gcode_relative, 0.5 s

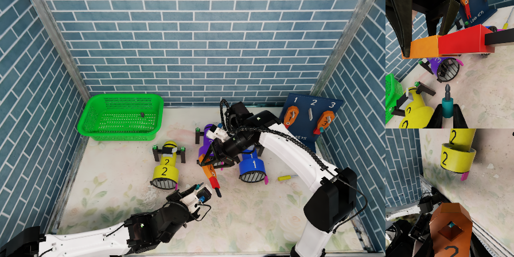R 269 -8 229, -20 71 -67, 12 -66 -74, 40. L 202 35 182, 80 -49 -35, -60 -63 -49, 12. Camera -106 45 886, 63 0 -78, -1 -100 0

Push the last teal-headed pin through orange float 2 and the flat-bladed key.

T1 G91 G1 X-0.5 Y0.0 Z-0.1 A0.0 B0.0 C0.0 S0.0
T2 G91 G1 X0.3 Y-0.6 Z0.5 A-0.1 B0.2 C-0.1 S0.0
